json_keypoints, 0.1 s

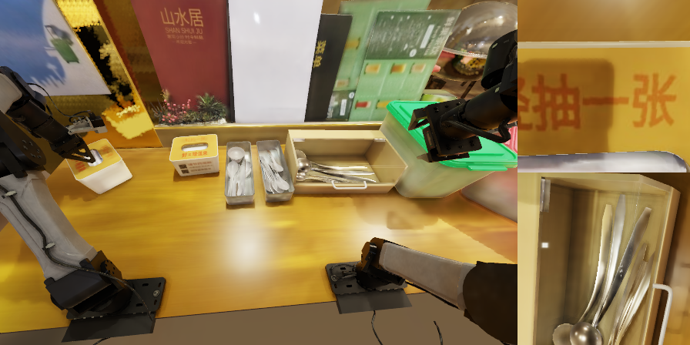R 220 -414 286, 51 -23 -83, -86 -8 -50, 70. L 393 516 111, 8 -20 -98, -74 -67 8, 45. Camera -76 -3 543, 65 -7 -76, -8 -100 3
{"right": {"points": [159.1, -385.6, 385.6, 258.5, -410.1, 308.6, 181.2, -417.3, 263.5]}, "left": {"points": [383.4, 539.4, 228.3, 369.1, 493.9, 113.6, 416.7, 537.2, 108.7]}}

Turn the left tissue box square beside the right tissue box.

{"right": {"points": [159.2, -385.7, 385.6, 258.6, -410.3, 308.5, 181.2, -417.4, 263.4]}, "left": {"points": [383.5, 540.2, 227.3, 375.7, 498.4, 110.5, 423.5, 541.7, 109.7]}}
